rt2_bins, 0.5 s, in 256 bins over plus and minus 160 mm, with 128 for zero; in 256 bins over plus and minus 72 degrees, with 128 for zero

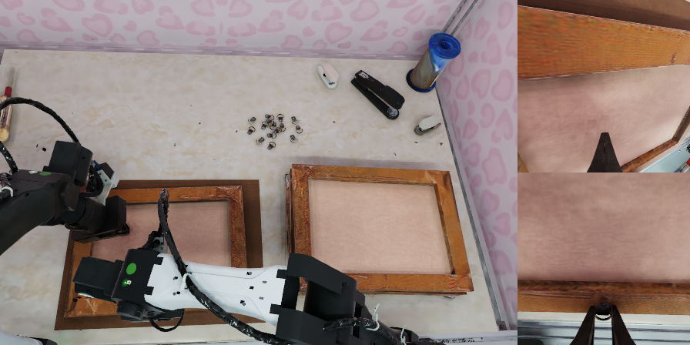R 110 121 38, 0 2 -100, 2 -100 -2, 17. L 259 197 38, 2 -43 -90, 8 -90 43, 0. Camera -8 11 863, 43 -10 -90, -4 -100 9

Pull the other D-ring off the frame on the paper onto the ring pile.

0 133 140 167 135 125 128 255 128 128 128 128 128 128 255
